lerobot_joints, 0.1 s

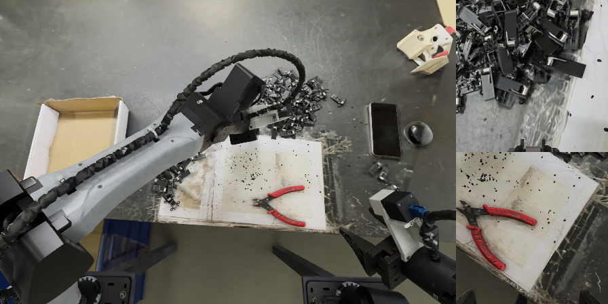R joints -8 36 44 -65 -23 -31, 171 -266 169, 54 33 -78, 51 -86 0, 69. L joints -42 129 105 -32 5 40, 416 -82 79, 36 -45 -82, -93 -20 -30, 14. Camera 178 -22 571, 30 1 -95, 2 -100 0
{"right_j1.pos": -7.5, "right_j2.pos": 36.1, "right_j3.pos": 44.0, "right_j4.pos": -65.4, "right_j5.pos": -23.2, "right_j6.pos": -31.4, "right_grip.pos": 74, "left_j1.pos": -41.8, "left_j2.pos": 128.8, "left_j3.pos": 105.3, "left_j4.pos": -31.9, "left_j5.pos": 5.4, "left_j6.pos": 39.5, "left_grip.pos": 15}

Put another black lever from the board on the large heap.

{"right_j1.pos": -7.5, "right_j2.pos": 36.1, "right_j3.pos": 44.0, "right_j4.pos": -65.4, "right_j5.pos": -23.2, "right_j6.pos": -31.4, "right_grip.pos": 75, "left_j1.pos": -43.0, "left_j2.pos": 134.0, "left_j3.pos": 112.7, "left_j4.pos": -23.7, "left_j5.pos": 1.9, "left_j6.pos": 30.5, "left_grip.pos": 0}
